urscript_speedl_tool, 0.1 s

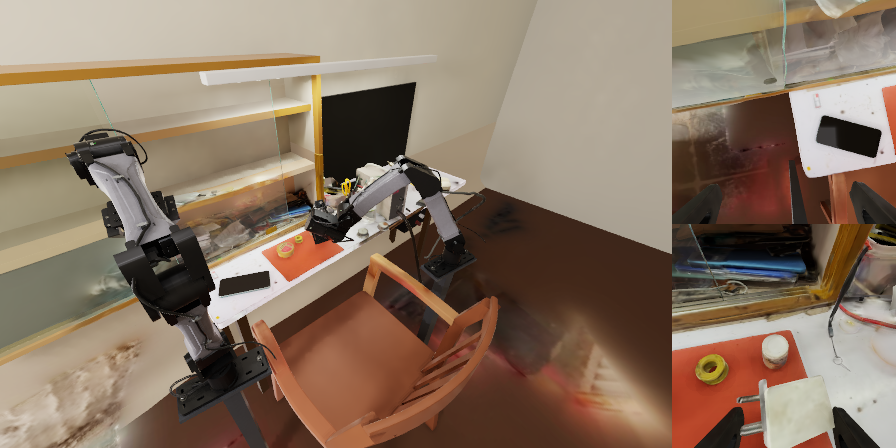R -53 618 822, -31 53 79, 91 -8 42, 63. L -446 383 521, -25 88 41, 86 0 51, 90. Camera 689, 0 58 81, 100 0 0

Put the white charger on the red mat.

speedl(in_tool([-0.052, -0.072, -0.051, 0.13, 0.01, -0.12]), a=5) # right
rq_move(153) # right
speedl(in_tool([0.000, 0.000, 0.000, 0.00, 0.00, 0.00]), a=5) # left
rq_move(4) # left
